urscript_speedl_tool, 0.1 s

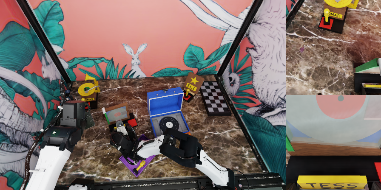R -139 804 398, -32 40 86, 94 -1 35, 77. L -276 588 347, -23 69 68, 92 -8 39, 30. Camera 827, -1 78 63, 100 1 0

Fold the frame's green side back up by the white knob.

speedl(in_tool([0.017, 0.005, -0.055, 0.00, 0.00, 0.00]), a=5) # right
rq_move(49) # right
speedl(in_tool([0.000, 0.000, 0.000, 0.00, 0.00, 0.00]), a=5) # left
rq_move(175) # left
